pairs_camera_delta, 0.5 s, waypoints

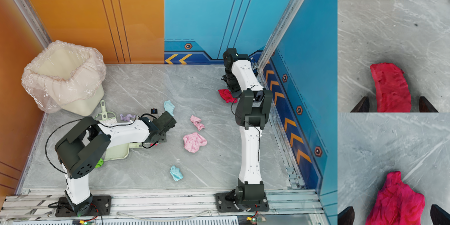R 340 -118 1022, 36 37 86, 26 85 -47, 91. L -65 107 921, -3 13 99, 100 -1 3, 59. Camera 851, 2 -53 -85

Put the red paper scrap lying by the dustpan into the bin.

R: position x=+3 y=+25 z=+31 rotation rx=-2.9 ry=+0.9 rz=+0.4 grip=-1 | L: position x=+0 y=+1 z=+3 rotation rx=-0.4 ry=+0.5 rz=+0.1 grip=-1
